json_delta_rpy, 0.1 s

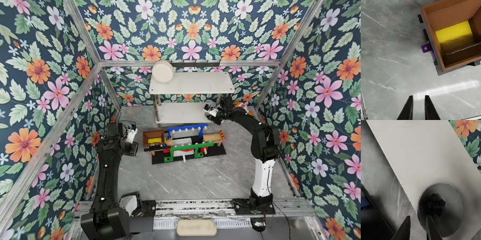R 524 -141 125, 48 42 -77, 84 -49 26, 21. L 250 323 209, 43 -10 -90, -22 -98 0, 17. Camera -125 84 908, 63 -1 -78, -2 -100 0

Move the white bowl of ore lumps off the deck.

{"right": {"grip": 0.22}, "left": {"position": {"x": -0.3, "y": 0.2, "z": 0.1}}}
